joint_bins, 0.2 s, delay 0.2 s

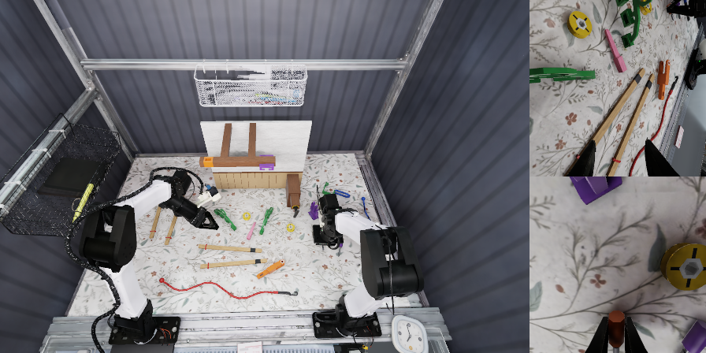R joints 5 90 44 -33 1 7, 277 -281 14, 18 1 -98, -3 -100 -1, 13. L joints -11 109 77 -61 46 32, 305 122 99, -18 -69 -70, -60 -49 63, 40. Camera -131 -53 891, 64 -2 -77, -2 -100 0

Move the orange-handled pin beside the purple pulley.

130 121 142 106 130 138 0 128 128 128 128 128 128 114
